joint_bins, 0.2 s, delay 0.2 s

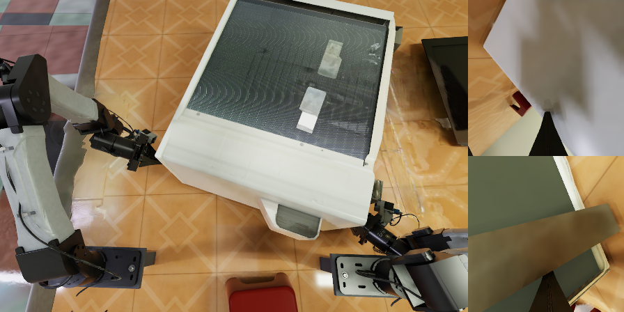R joints -70 167 39 2 -57 -36, 158 -332 148, 68 59 -44, -39 -22 -89, 0. L joints 13 150 74 -49 54 5, 287 236 219, -16 -87 -48, 52 -48 71, 0. Camera 54 0 887, 36 2 -93, 3 -100 -1

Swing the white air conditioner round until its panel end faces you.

129 129 128 132 127 129 0 128 128 129 127 128 128 0
